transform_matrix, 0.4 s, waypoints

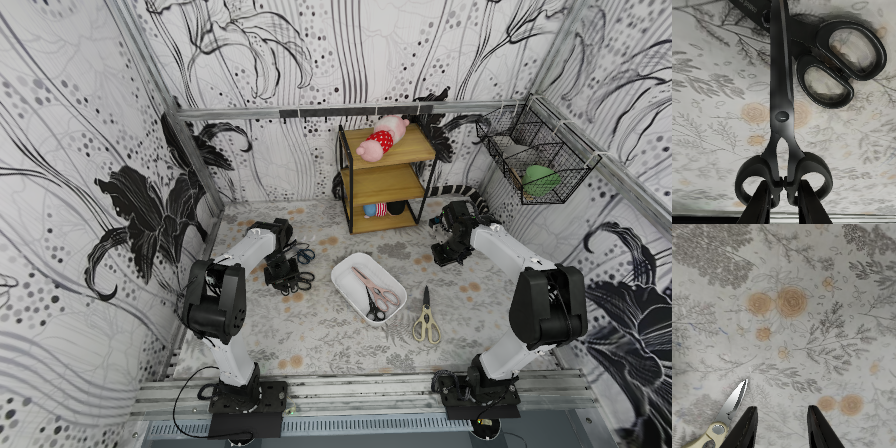R 349 -282 117, 25 -1 -97, 26 -96 8, 37. L 282 215 86, -14 -13 -98, 29 -95 9, 17. Camera -128 55 874, 65 0 -76, -2 -100 -3
right matrix: 0.933 0.260 0.249 0.349 0.271 -0.963 -0.009 -0.282 0.238 0.076 -0.968 0.117; gripper: 0.037
left matrix: 0.947 0.292 -0.135 0.282 0.275 -0.952 -0.133 0.215 -0.167 0.088 -0.982 0.086; gripper: 0.017

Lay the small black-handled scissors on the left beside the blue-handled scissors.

right matrix: 0.933 0.260 0.249 0.349 0.271 -0.963 -0.009 -0.282 0.237 0.075 -0.968 0.117; gripper: 0.036
left matrix: 0.978 0.121 -0.168 0.298 0.106 -0.990 -0.095 0.352 -0.178 0.075 -0.981 0.061; gripper: 0.000
